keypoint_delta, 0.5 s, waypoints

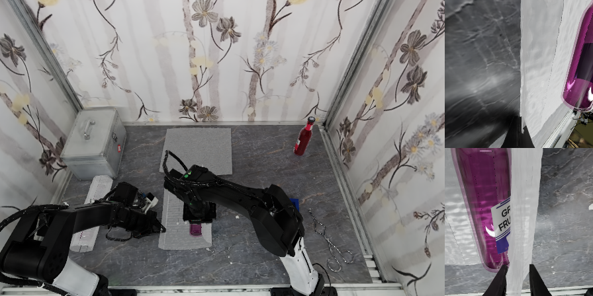R -57 811 343, 8 100 -3, 100 -7 4, 24. L -206 878 338, 68 74 3, 73 -68 4, 2. Camera 891, 1 78 63, 100 -1 0

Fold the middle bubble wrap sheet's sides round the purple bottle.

R449504501460497504504504506 L500507506522472501533470502
